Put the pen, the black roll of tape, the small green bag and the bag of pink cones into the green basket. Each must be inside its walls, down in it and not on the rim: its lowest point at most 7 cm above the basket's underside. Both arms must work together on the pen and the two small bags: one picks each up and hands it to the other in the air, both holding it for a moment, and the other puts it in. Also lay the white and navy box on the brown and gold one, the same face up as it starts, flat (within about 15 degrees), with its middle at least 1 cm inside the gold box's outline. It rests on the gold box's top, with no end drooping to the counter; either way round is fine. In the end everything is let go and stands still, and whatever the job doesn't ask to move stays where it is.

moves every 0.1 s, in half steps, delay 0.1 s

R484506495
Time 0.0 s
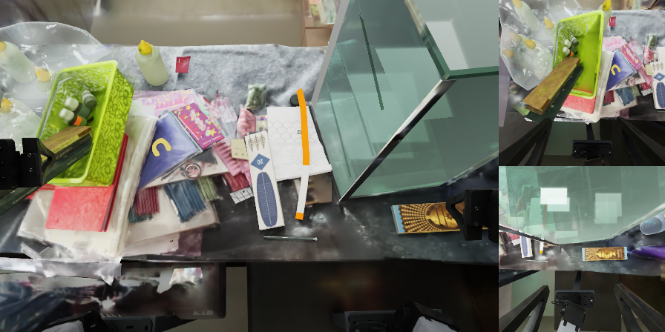C567 R590614281498588547600502502092 L412612300498587549600501502092

R468510490500498498500
R439520481498496496500
R421522472500500492500
R402530467501504490500
R398538469501512488500
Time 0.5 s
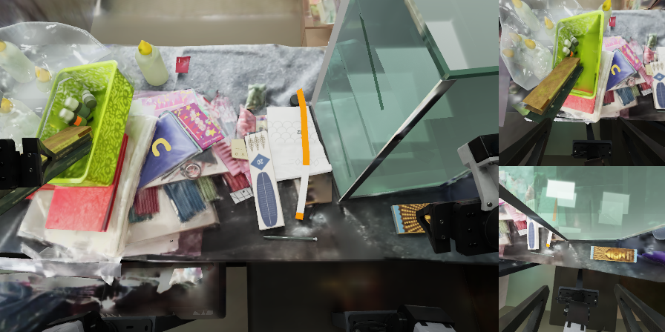C567 R573619276494590544598499517092 L412612300498587549600501502092

R396548488499522486500
R399552509501534484500
R400560535499538484500
R393566552499536482500
R393566560501530484500
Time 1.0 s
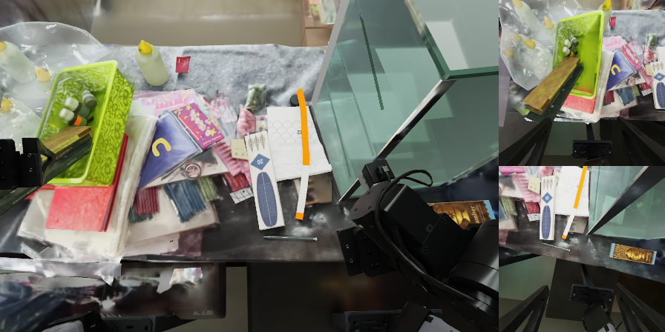C567 R549629274502593538597489520092 L412612300498587549600501502092

R388562564503522486500
R388560568503516490500
R386560572503512490500
R398574573499510488494
R406584571497508486494
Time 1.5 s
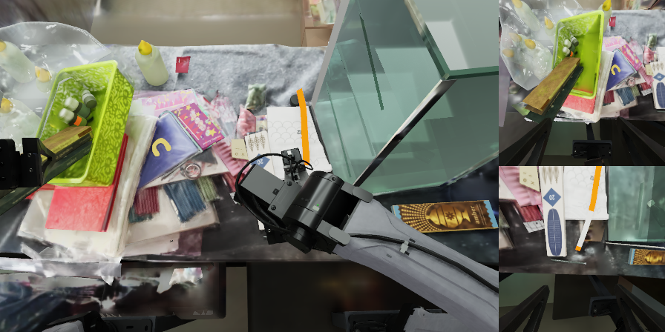C567 R526647286517594530597478513091 L412612300498587549600501502092

R426588564497506486492
R441584559497504488495
R459564548499504490495
R468550540499502490500
R484530529498502492500
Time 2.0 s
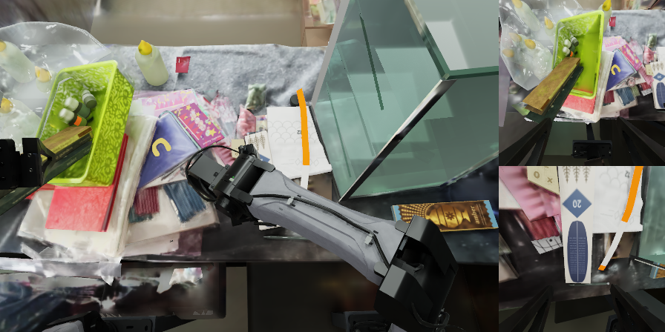C567 R510667297524594525595472513080 L412612300498587549600501502092

R495518522500502492500
R505506514500502492500
R507500510500502492500
R510500509500502492500
R512500507498502492500
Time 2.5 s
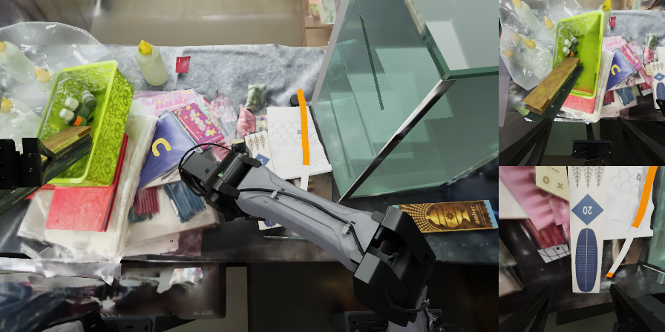C567 R507669299524594526595472512080 L412612300498587549600501502092

R514502507498502492500
R514502507498502492500
R516502503499500490500
R514500499498500492500
R512496497498500492500
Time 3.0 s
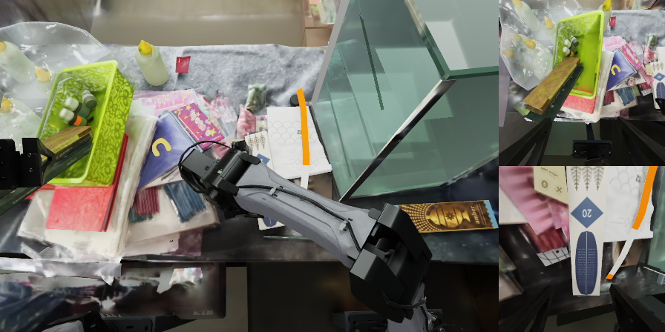C567 R508670300526593525595471511080 L412612300498587549600501502092

R510496497
R506498498
R504500496
hold
hold
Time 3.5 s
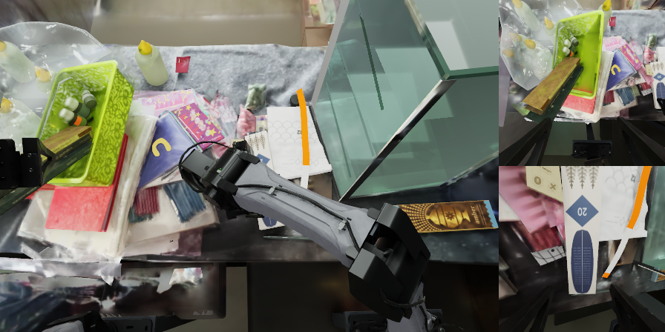C567 R509669300528593525594468512080 L412612300498587549600501502092

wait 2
R504516500494502502500
R508530502486504501500
R514552503476508501500
R518568501468510500500
R512562497472506503500
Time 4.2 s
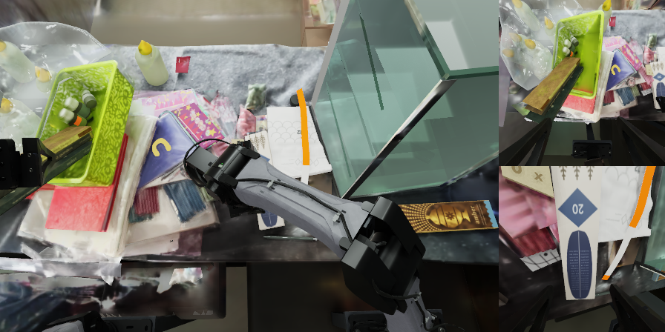C567 R512674301531593519594467510080 L412612300498587549600501502092

R506550494482502505500
R496530492490498507500
R495526490492498508500
R495522490494498508500
R494520492494498508500
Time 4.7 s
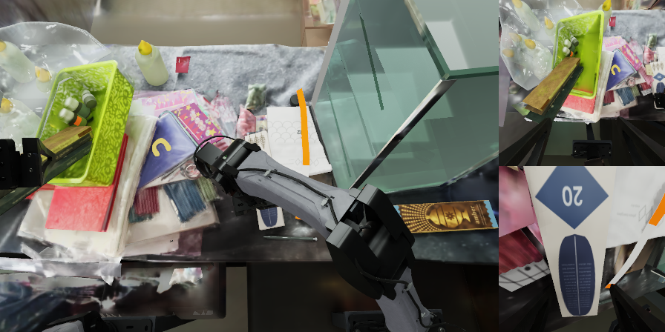C567 R514681302532594511594466510080 L412612300498587549600501502092

R496516492494498506500
R496514494494498506500
R496514494494498506500
R496514494496500506500
R496510494496500506500
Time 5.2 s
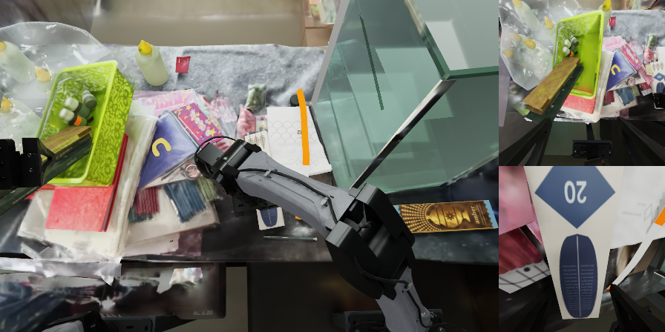C567 R514682302531594509594468511080 L412612300498587549600501502092

R496506494
R496500498
hold
R498498500500500502460
R498498500500500502460
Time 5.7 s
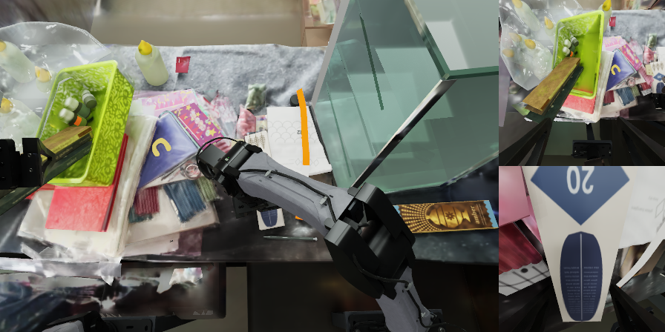C567 R514683301530595508594469511060 L412612300498587549600501502092

R498496500502500500460
R500496500502500500460
R502496500502500500460
R502496500502500500460
R494478498
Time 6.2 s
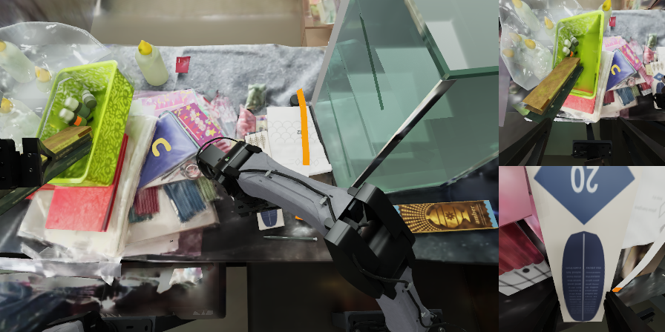C567 R513683301530595508595470512055 L412612300498587549600501502092

R490458497
R487430475502504500490
R484402457502508502490
R495392408502518506490
R507386368501528510490
R525390339501536514490
